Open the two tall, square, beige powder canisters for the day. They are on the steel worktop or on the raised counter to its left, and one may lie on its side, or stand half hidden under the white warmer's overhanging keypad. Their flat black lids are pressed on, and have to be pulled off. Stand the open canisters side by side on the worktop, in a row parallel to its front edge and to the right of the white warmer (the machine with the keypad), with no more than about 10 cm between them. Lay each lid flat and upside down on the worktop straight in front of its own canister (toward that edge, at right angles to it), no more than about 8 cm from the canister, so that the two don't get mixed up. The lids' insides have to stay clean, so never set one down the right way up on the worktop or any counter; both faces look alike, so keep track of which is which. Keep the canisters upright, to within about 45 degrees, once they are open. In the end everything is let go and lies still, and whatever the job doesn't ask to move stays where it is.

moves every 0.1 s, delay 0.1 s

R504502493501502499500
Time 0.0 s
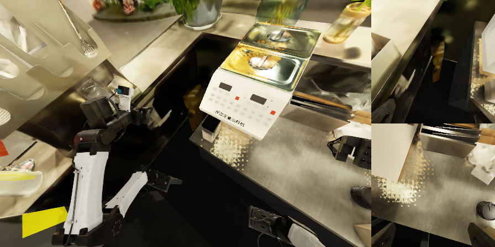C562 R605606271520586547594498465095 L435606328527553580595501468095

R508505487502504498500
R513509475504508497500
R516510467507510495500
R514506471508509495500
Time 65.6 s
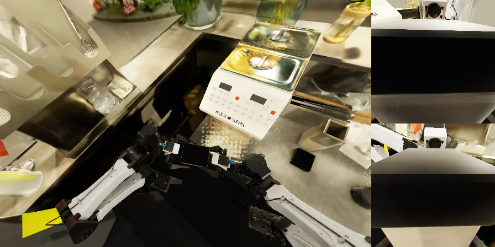C562 R495628273404503526526490596070 L487629274595520477475507403094

R500503501 L501497500501499503500
R500502501 L502494499502499507500
L502493498502499511500
L503492496503499517500
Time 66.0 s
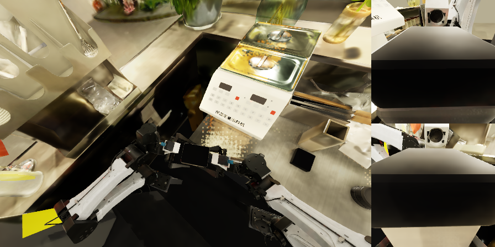C562 R494628273404504526526491596070 L488625275595524479476509403094

L502494496503497522500
L502495495504496526500
L500497496504495529500
L498499497504494531500
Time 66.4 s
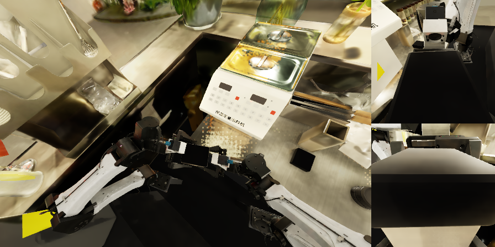C562 R494629273404504526526491596070 L491618274590540481474512404094

L496500499504494532500
L494502499504493530500
L492504500504493528500
L490505499503494524500
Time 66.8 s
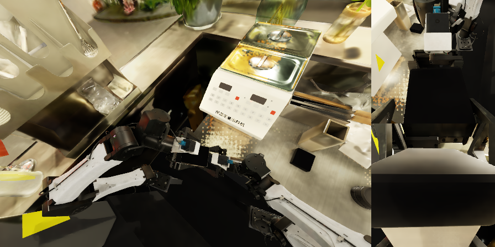C562 R494629273404504526526491596070 L494613273576563486473511404094

L490505500502494521500
L491508500500494516500
L492508499499495513500
L492507499499496509500
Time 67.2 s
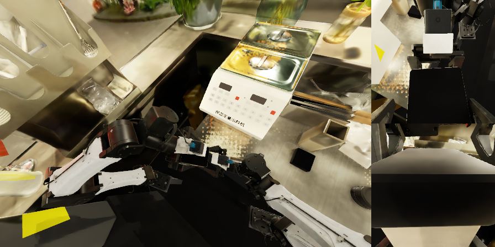C562 R494629273404504526526491596070 L493612273564576491474511404094

L494506499498497506500
L496505499498498503500
L497504498498498502500
L498504498498498502460
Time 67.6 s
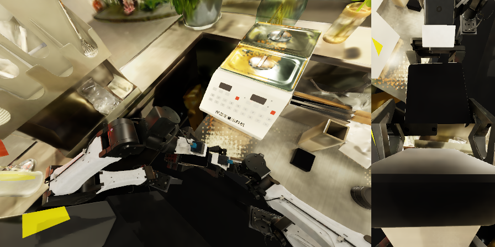C562 R494629273404504526526491596070 L492612273562578492475510404094

L498503498498499501460
L499503499499499501460
R500500498 L500502501500499500460
R500500498 L500502501500499500460
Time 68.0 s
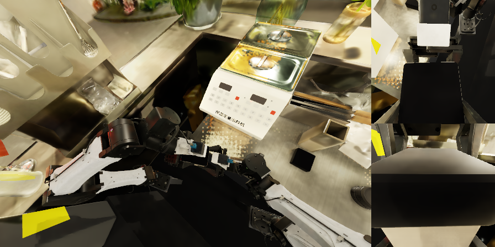C562 R495629274404504527527492596070 L491612273561579491475509404070

R500500498 L500502501500499500460
R500500498 L500496500501499501490
R500499498 L501491499503499501490
L501483497505499501490
